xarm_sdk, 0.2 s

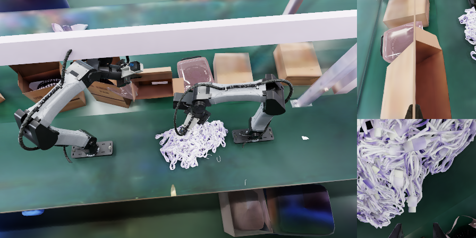R 62 -113 138, 1 0 -100, 67 74 1, 33. L 227 121 285, 20 -76 -62, -95 0 -30, 2. Camera -306 -7 1048, 39 -3 -92, -9 -100 -1
right.set_servo_cartesian([61.5, -113.3, 138.4, 179.4, 0.6, 137.9])
right.set_gripper_position(299)
left.set_servo_cartesian([226.8, 120.9, 284.6, -154.1, -46.4, -109.1])
left.set_gripper_position(19)

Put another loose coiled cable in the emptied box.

right.set_servo_cartesian([59.5, -117.6, 138.3, 180.2, 0.7, 138.3])
right.set_gripper_position(309)
left.set_servo_cartesian([226.7, 120.9, 284.6, -154.2, -46.4, -109.1])
left.set_gripper_position(0)
